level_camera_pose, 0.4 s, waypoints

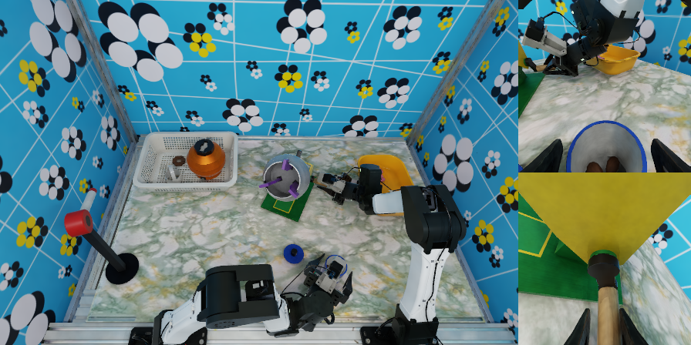R 243 835 619, -71 41 57, 36 -48 80, 28. L 235 804 305, 59 14 80, 80 0 -59, 85. Camera 876, 2 78 62, 100 -2 0
R561709405429541557536452580028 L559701326559514580580500441085

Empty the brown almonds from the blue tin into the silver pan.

L558703326559515579580500440086
